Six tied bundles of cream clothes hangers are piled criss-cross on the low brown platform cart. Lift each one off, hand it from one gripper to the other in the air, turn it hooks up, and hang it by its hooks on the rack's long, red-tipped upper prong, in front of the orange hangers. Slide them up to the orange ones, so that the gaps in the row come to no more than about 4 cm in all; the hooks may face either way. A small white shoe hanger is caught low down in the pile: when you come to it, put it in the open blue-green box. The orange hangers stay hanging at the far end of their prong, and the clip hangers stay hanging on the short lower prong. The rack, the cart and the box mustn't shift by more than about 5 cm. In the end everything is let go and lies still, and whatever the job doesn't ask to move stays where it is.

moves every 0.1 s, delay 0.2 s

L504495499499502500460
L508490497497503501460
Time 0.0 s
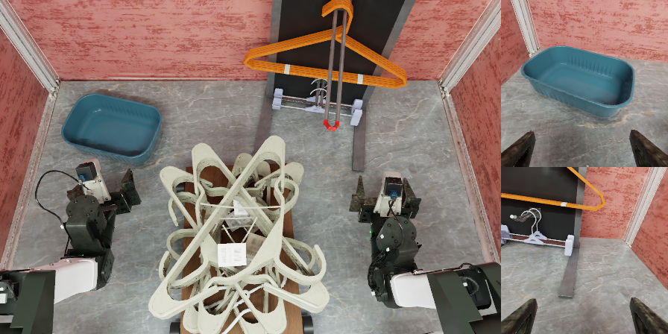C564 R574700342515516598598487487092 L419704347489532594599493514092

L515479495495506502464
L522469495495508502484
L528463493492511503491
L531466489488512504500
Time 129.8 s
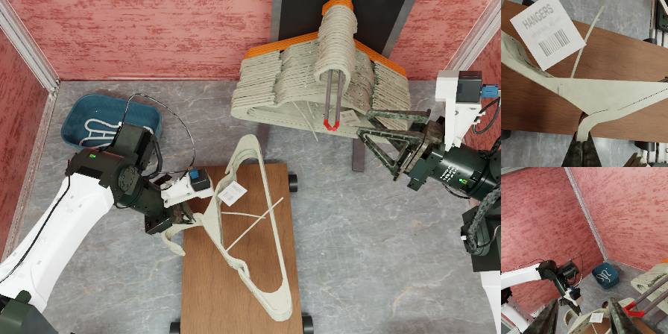C564 R538612322414499551545543578050 L472684312561579492522473406004

L517432481480485478497
L517431480480485479496
L517430480480485479496
L517430480479485479496
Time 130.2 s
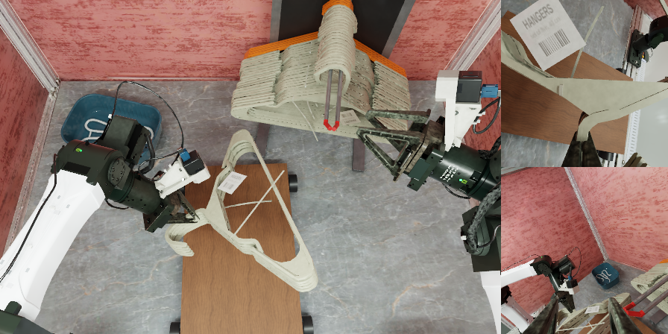C564 R538612322414499551545543578050 L475672309572569488533452419004

L517430480479486480496
L517430480479487481496
L517429480479488481496
L518430478479489482496
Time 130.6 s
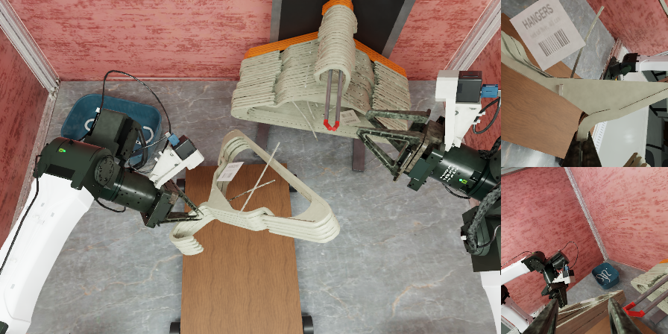C564 R538612322414499551545543578050 L479659307580558489541432438004

L518430477478490482496
L519431477478490484497
L519432478478491484497
L520434479479492485497
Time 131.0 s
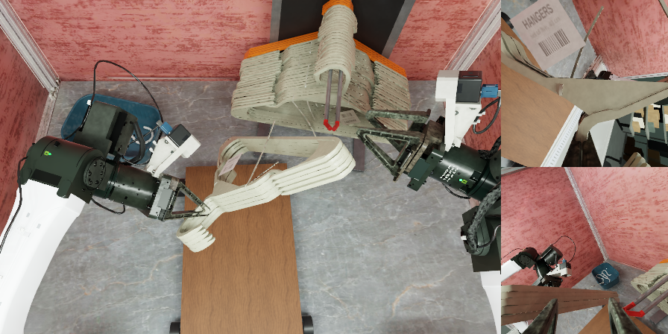C564 R538612322414499551545543578050 L483647303586549488542417464004

L520434481480492486497
L521435483481493487497
L521436483482493487497
L520438484482494487497
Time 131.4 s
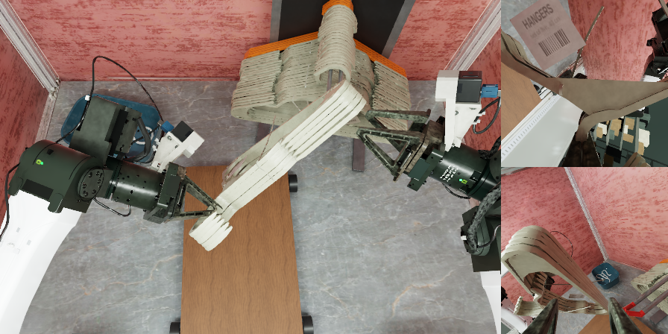C564 R538612322414499551545543578050 L489636300590542487541409495004

L519440484483494488497
L517441485485495488497
L517442486486495488497
L515447487489496489497
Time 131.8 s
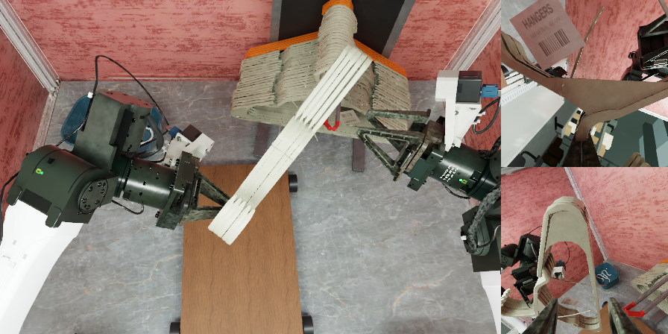C564 R538612322414499551545543578050 L496627297592535485538411524004

L513449488491496489497
L510453490495497489497
L509457492498497490497
L504461494504498490497
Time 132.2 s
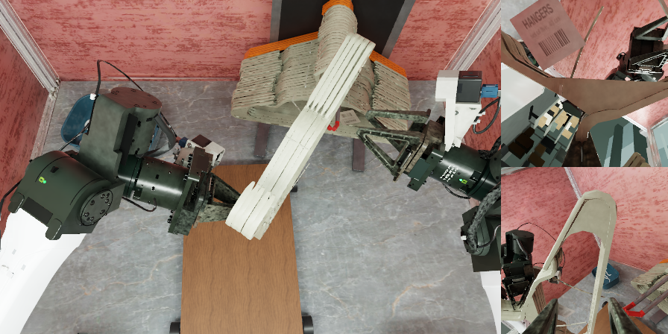C564 R538612322414499551545543578050 L502621294594530483535418546004

L501464495508499491497
L499467497512499491497
L498468497514500491497
L498471497514500491497
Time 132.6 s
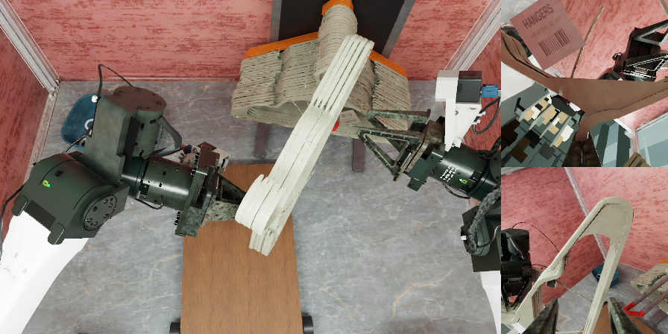C564 R538612322414499551545543578050 L503618293594528482533422553004

L498471496514501491497
L498471497514501491497
L498471496515501491497
L498471496515501491497
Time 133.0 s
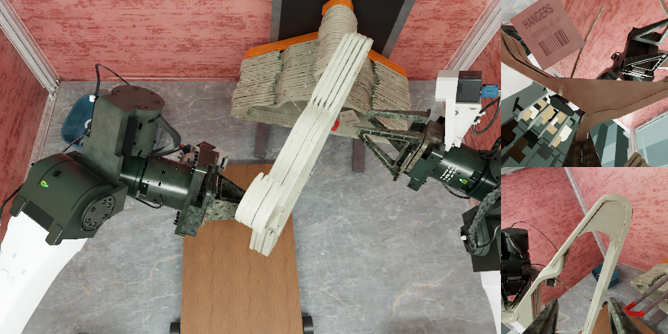C564 R538612322414499551545543578050 L503618293594528483533422554004

L498471496515501491497
L498471496515501491497
L498472496515501491497
L498474496514501492497
L498479496512501493497
L498484496509501495497
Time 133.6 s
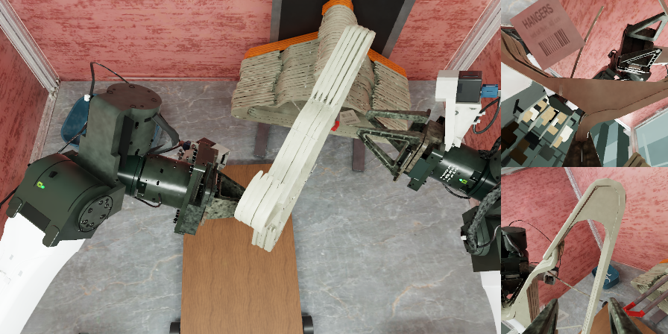C564 R538612322414499551545543578050 L503615294595526484530419550004

L498486496508501495497
L498486496508501495497
L498486496508501495497
L498486496508501495497
L497487496508501496497
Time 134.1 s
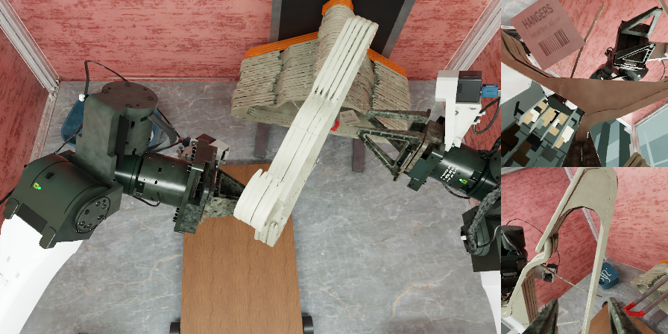C564 R538612322414499551545543578050 L503614294596525484530418549004

L497487496508501496497
L497487496508501496497
L497487496507501496497
L498488496507500496497
L498488496507500496497
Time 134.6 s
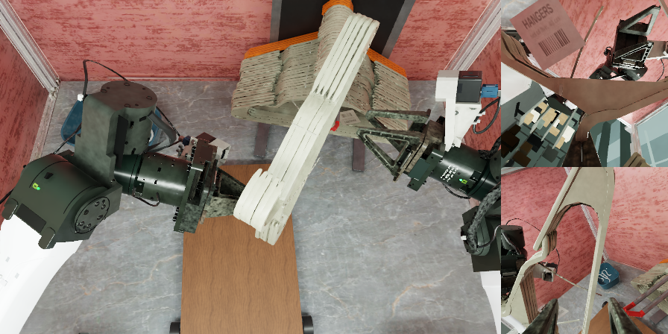C564 R538612322414499551545543578050 L503614293596525484529417548004

R495503503498500501500 L498488496507500496497
R491506505497500501500 L497489496507500496497
R485509510495501502500 L498489497506500496497
R481512514494502502500 L498491497506500497497
R481511516494503502500 L499494499504500498497
R484509517495504502500 L500496500503500498497
R486505517497505501500 L500496500503500498497
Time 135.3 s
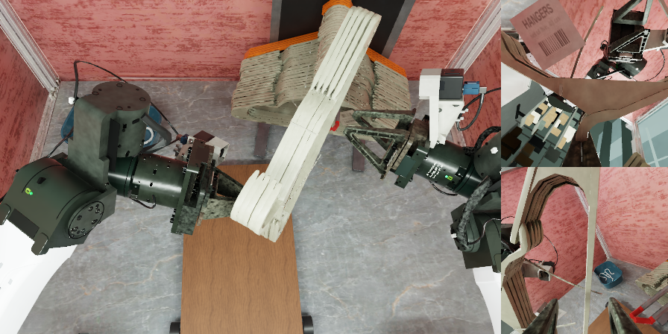C564 R532615324413500549543547577050 L503612293596523485528416546004

R486502515499504501500 L500496500503500498497
R488498513501504501500 L499496500503500498497
R490495511502503501500 L499497500503500499497
R494493507502503501460 L499497499
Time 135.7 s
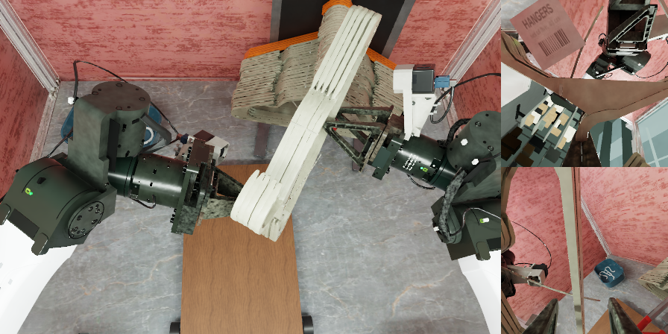C564 R527618328414503550545550574050 L503612293596523485527415545004

R497493505502502501460 L499498499
R499494502502502501469 L499498499
R501496504502503501489 L499497499
R501497504501503501495 L499497498
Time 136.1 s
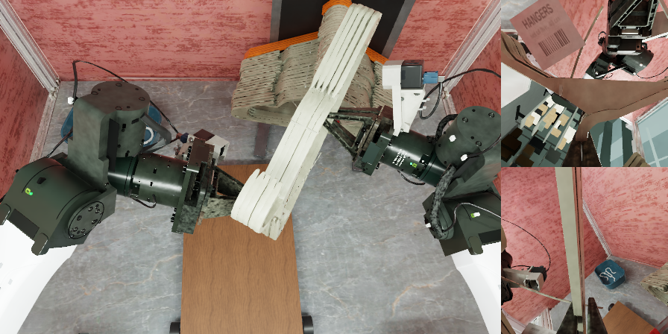C564 R524617329413502550544549575005 L503612293596523486527415545004

R501497504500503501500 L499497498
R502497504500503502500 L499497498
R502497504500503502496 L499497498
R502497504500503502496 L499497498
R501497504500503502496 L499497498502501499537
R501497504500503502496 L499497498502501499537
R501497503 L499499498500501500525
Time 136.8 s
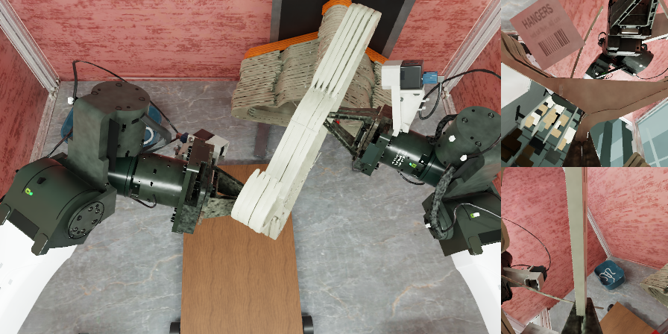C564 R525617329414502550545548575005 L503611293596523486527414544014

R501496501 L500505500497500502500
R500496500 L501510502494500503500
R500496499 L501512502493499504500
R500496499 L498512503493499504500
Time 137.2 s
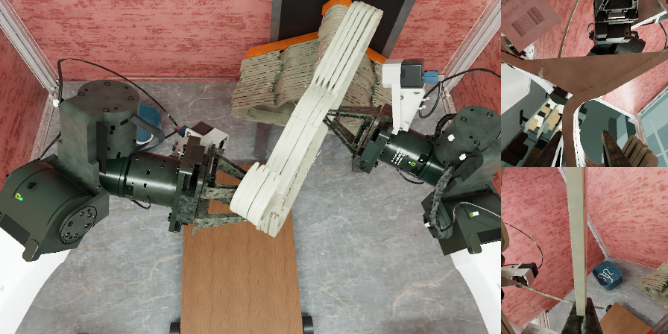C564 R525617330415502552546549574005 L503608292597520486524410538039

R500496499 L495512503493499504500
R500496499 L487510504493499504500
R500496499 L480508504492500504500
R501499495501501503496 L470506505491500505500
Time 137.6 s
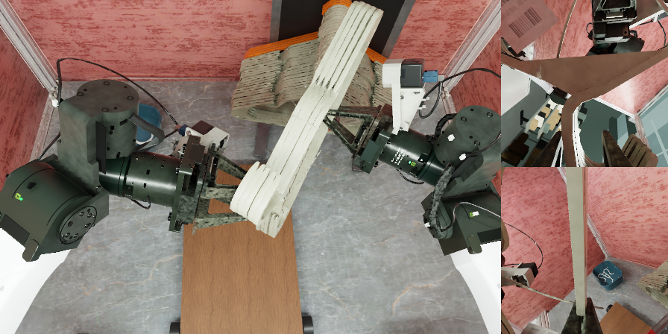C564 R525617330415502552546550574005 L502607292597519486523410536039

R503502490500503504496 L465507505490500506500
R506506484498506507496 L468512505488500506500
R509504478499508509496 L474519506485499506500
R510504475499510512496 L480522506483498505500
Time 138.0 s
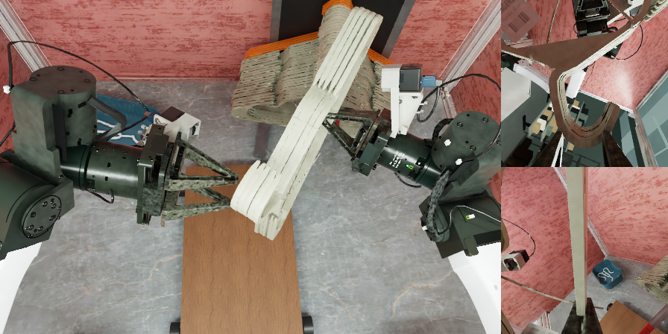C564 R526622330416503555547554570005 L491601294598518490520407530039

R510505474499511514496 L483518507484497504500
R512510478498514516496 L485515507485495503500
R513513482497515517496 L485512507486494502500
R513517489497517518496 L485512506486493502500
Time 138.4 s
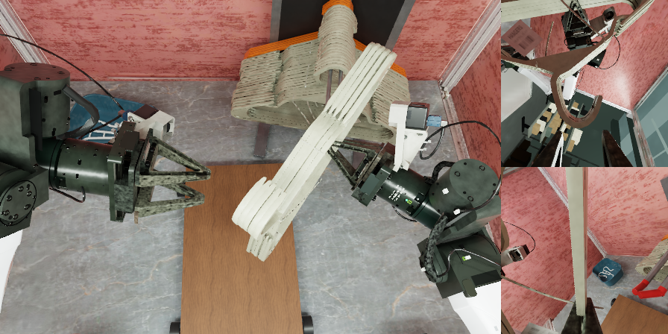C564 R528629321422498563548562562005 L485602295598518492520408533039

R513519494496518519496 L485511504486493502500
R512521500496520520496 L487512504486493503500
R512521504495521521496 L488513504485492503500
R511519508496523522496 L489516505484491503500
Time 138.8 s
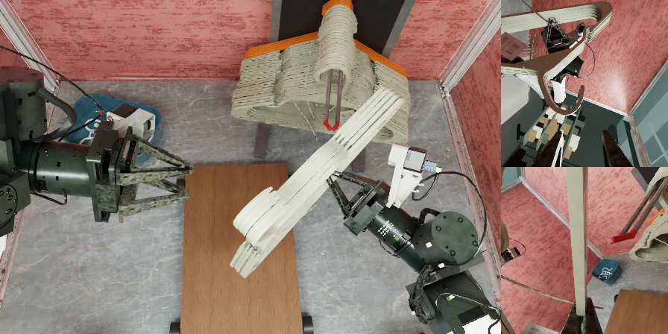C564 R529645317434496575547576545005 L480600296599517500516407533039

R512516511496524523496 L488517505483490503500
R511513514497524523496 L489516507485490503500
R510512517497525524496 L489516510486489503500
R508509518497525524496 L490518512485489504500
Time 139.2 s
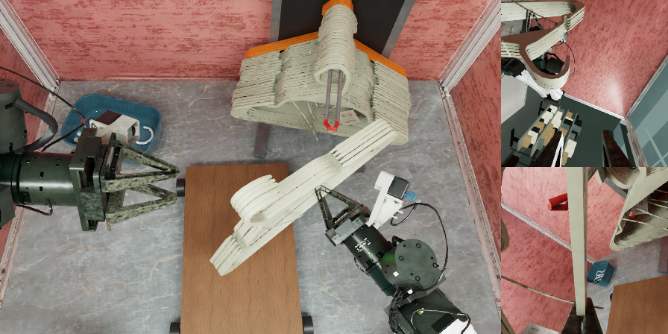C564 R528658318447499585544585529005 L477600294599516505514407535039

R507506517498525525496 L490519512485488504500
R506500519499526526496 L491519512485488503500
R505498521499526526496 L491521511485488503500
R503495524499526526496 L491520511486488503500
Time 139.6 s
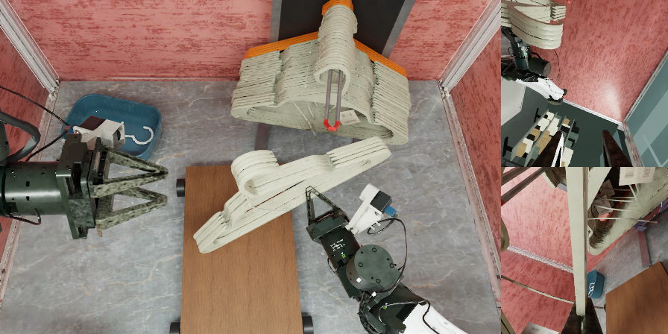C564 R526670323467503594537592510005 L475601293598517512511408537039

R500488527501525527496 L491519512487489503500
R498478529503524527496 L492520513486489503500
R498476527504522526496 L493521514486490502500
R500478519504516521496 L494521514486491502500
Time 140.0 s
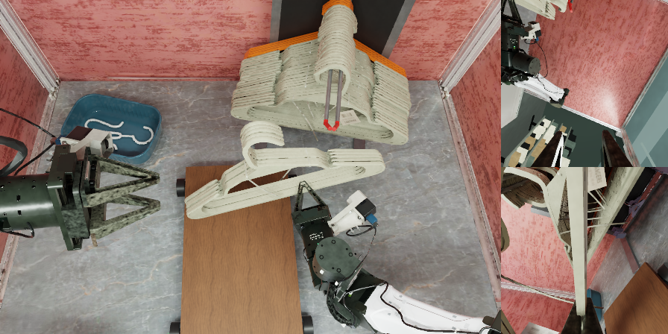C564 R525677331490507599524597496005 L473601292597517518509408538039

R500481516504514517496 L495520514486492502500
R500485514503511513496 L495519514487492502500
R498486514502510511496 L495520514486493502500
R497487512501508509496 L495520513486493502500
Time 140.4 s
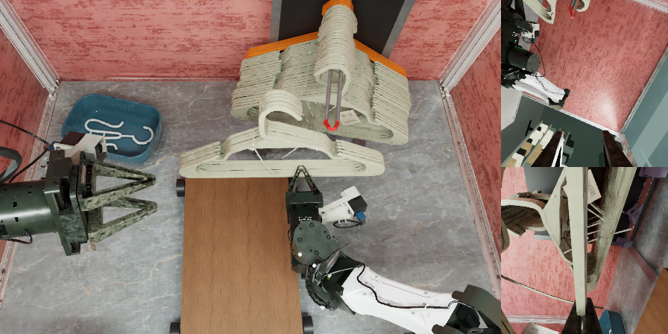C564 R524674337504505600508600495005 L472602292596517522508408539039

R499489511501507507496 L496519513487493502500
R499491510501506506496 L496519512486494502500
R499492510500506504496 L496519512487494502500
R498491510500505504496 L496519512486494502500
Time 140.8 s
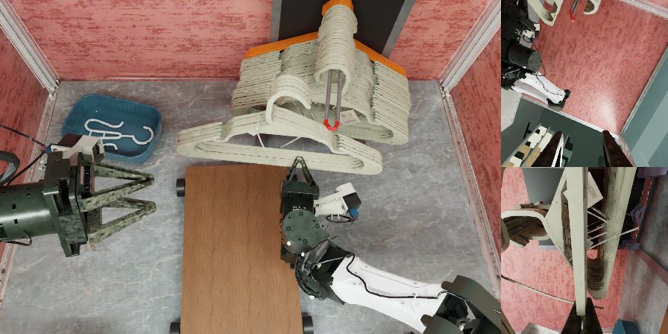C564 R523672340510505599499600495005 L471602292595518524507408539039

R499491508500504503496 L497519512486494502500
R500493505501503502496 L497519512486495501500
R501495503 L497519513487495501500
R500495503 L497519513487495501500
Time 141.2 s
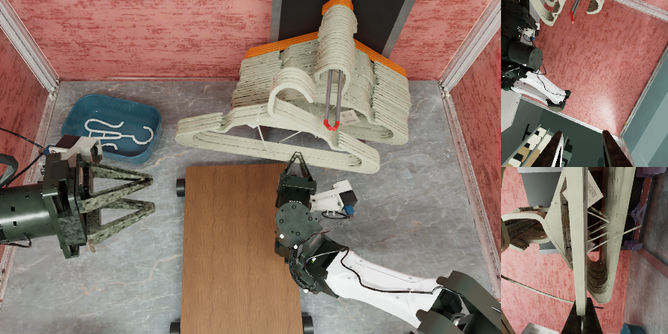C564 R523671342513505599496600495005 L471602292595518525507408539039

R500494503 L497519513487496502500
R500494503 L497518512487496502500
R500494503 L497518512487496502500
R500494503 L497518512487496502500
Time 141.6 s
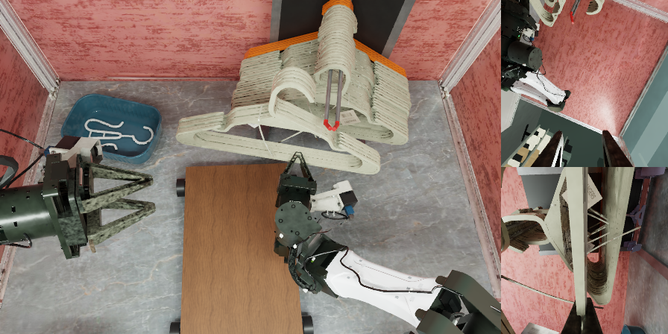C564 R523671342514506599496600495005 L471602292595517525506408539039

R500494503 L497518512487496502500
R499495502 L497518512487496502500
R499498501 L497518512487496502500
L498517510487496502500
L499514507490497501500
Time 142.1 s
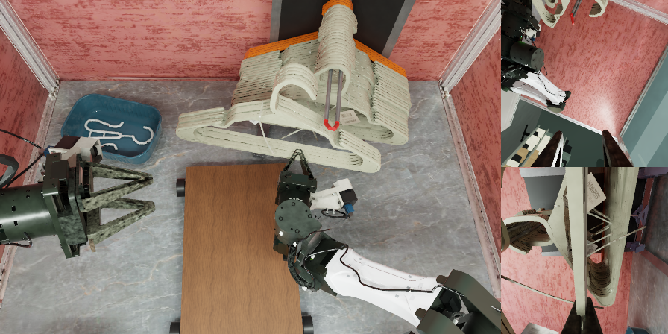C564 R523669343515504599495600496005 L471603294595519526506409542039

L499510503493498500500
L499507501494499500500
L500505500496499500500
L500503499497499500500
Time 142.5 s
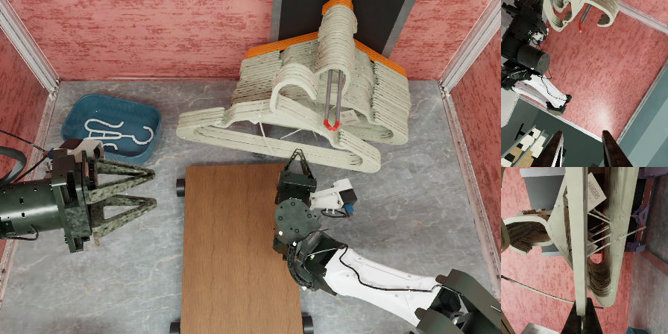C564 R523670343515505599495600496005 L471606296594521527506412547039

L500503499497500500500
L500503499
L500503498
L500502498
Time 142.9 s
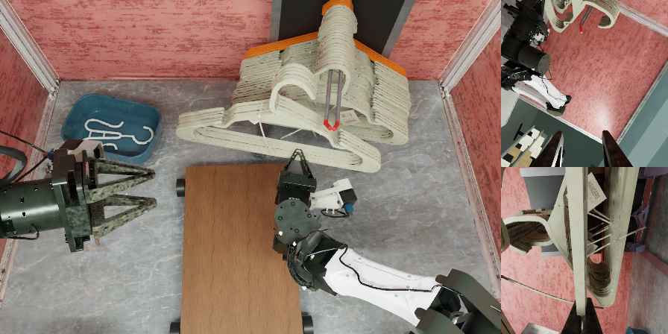C564 R523670343515505599496600496005 L470606296594521527506412548039

L500502498
L500502498
L500502499
L500502499
L500502499
R506503502 L500502499
R511506504 L500502499
R522512507 L500502499
R529518508 L500502499
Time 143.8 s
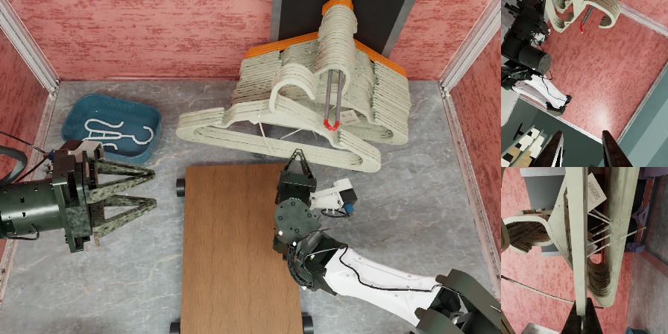C564 R524670344516505599496600496005 L470607296594522527506413548039

R531521506
R528516505501497500496
R524510504503496501496
R523507504503495502496
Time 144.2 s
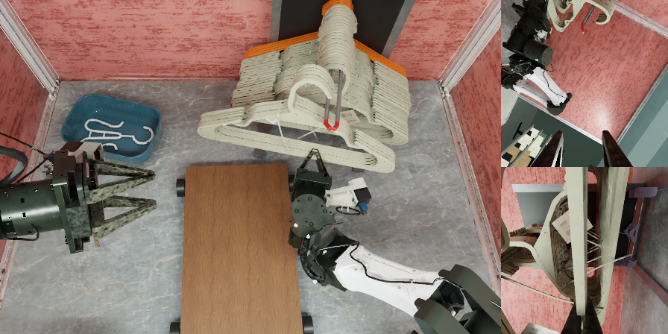C564 R535677347519507598499600493005 L470607296594522527506413549039

R520510509504495502496
R517513514504495502496
R509513518505495502496
R504515519504495501496
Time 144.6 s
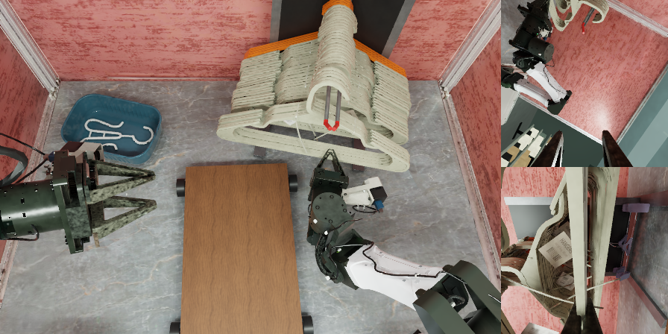C564 R544681350519507598499600494005 L470607296594522527506413550039

R501508518504495501496
R500499518505496502496
R500492519506496502496
R501493518505496502496
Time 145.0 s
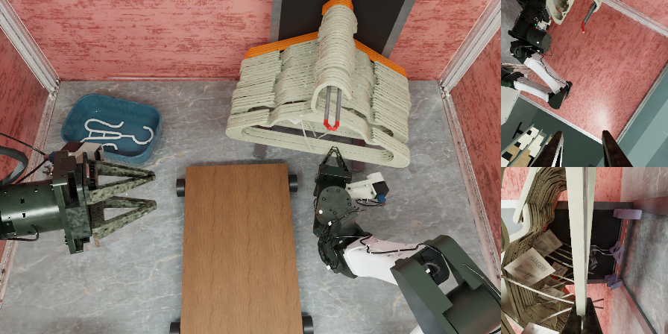C564 R546689356518508598500600492005 L470607295594522527506413550039

R502499512504497501496
R504505508
R505510505
R506513503500500499496
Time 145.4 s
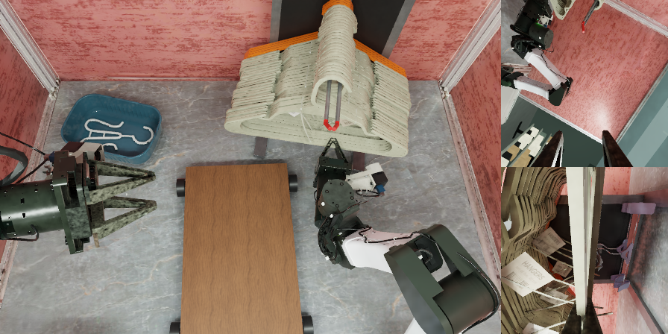C564 R545688360515504599499600496005 L470607295594522526506413550039

R506512501499500499540
R505511500499500499540
R504508499498500499539
R501511498497499498512
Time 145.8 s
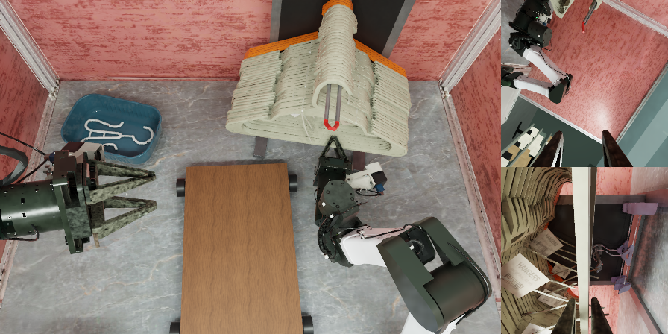C564 R547688362515501599498600499043 L470607295594522526506413550039

R501513498496499497506
R501514498496499497500
R501514498496499497500
R501515498495499497500
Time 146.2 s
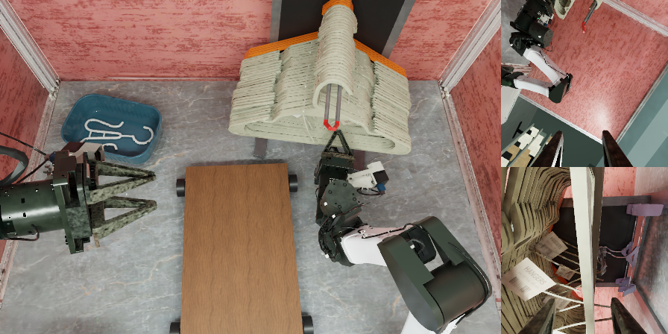C564 R547687362516500599498600501055 L470607295594522526506414550039

R501516498495499497500
R501516498495499497500
R500516492495499497500
R499516485495499497500
R497516472495499497500
R498516460494500497500
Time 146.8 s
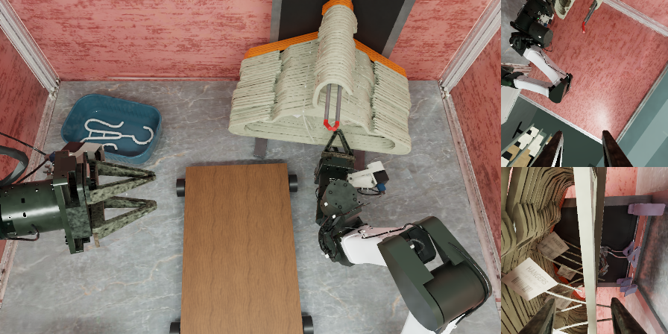C564 R547687361516499599497600502055 L470607295594522526506414550039

R496510455496500497500
R499504459
R502505465498501498500
R505508475497502497500
